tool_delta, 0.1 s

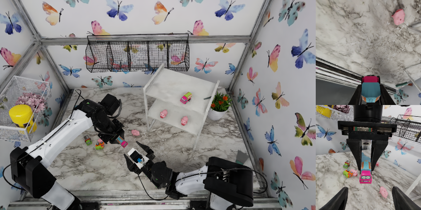R -113 702 324, -70 1 72, 69 -26 68, 66. L -175 704 375, 28 96 1, 66 -20 72, 23. Camera 893, 0 77 63, 100 0 0

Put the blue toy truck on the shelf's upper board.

R500493500503501500501 L495501487495502504497
